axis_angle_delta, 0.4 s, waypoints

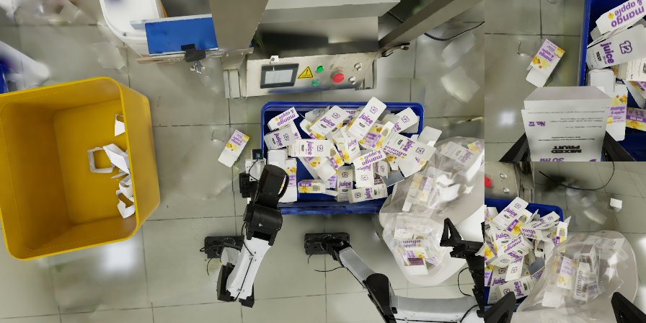R 218 -459 415, 75 -18 -64, -6 -98 20, 95. L 349 127 272, 29 -1 -96, 6 -100 3, 66. Camera 476 221 1063, -11 -6 -99, 0 -100 6

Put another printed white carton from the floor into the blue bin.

right position: 0.0 0.0 0.0; rotation: 0.79 -0.45 0.41 0.1
left position: -1.6 -16.1 -2.4; rotation: -0.72 0.52 -0.46 6.2; gripper: 6.5
